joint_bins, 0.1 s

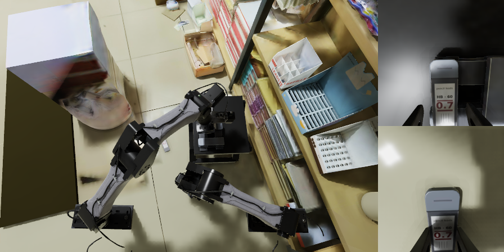R joints 67 170 73 6 0 112, 113 -35 14, -1 -2 -100, -71 -70 2, 31. L joints -44 143 120 -55 11 42, 359 -72 339, 1 -26 -97, -100 -5 0, 55. Camera 72 8 1158, 33 0 -94, 2 -100 0

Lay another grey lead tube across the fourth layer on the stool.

128 128 128 128 128 128 0 128 128 128 128 128 128 155
